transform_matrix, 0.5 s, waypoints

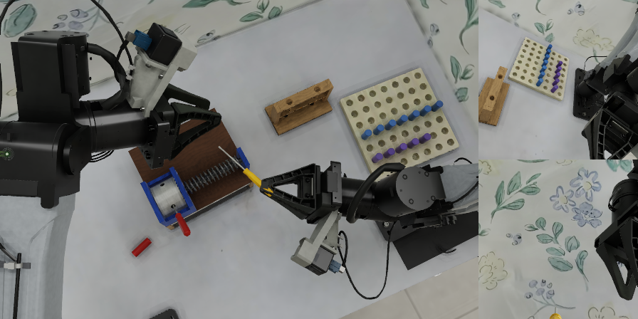R 129 -16 261, 51 84 19, 6 -25 97, 6. L 231 26 361, -12 -88 -46, -89 -11 44, 28. Camera 44 70 899, 21 -10 -97, -43 -90 0
right matrix: -0.860 0.058 0.507 0.129 0.479 -0.255 0.840 -0.016 0.178 0.965 0.191 0.261; gripper: 0.006
left matrix: 0.436 -0.892 -0.121 0.231 -0.463 -0.107 -0.880 0.026 0.772 0.439 -0.460 0.361; gripper: 0.028

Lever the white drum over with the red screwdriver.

right matrix: -0.640 0.414 0.647 0.100 0.555 -0.333 0.762 0.013 0.531 0.847 -0.016 0.236; gripper: 0.000
left matrix: -0.197 -0.978 0.071 0.174 -0.756 0.105 -0.646 0.079 0.624 -0.182 -0.760 0.285; gripper: 0.033
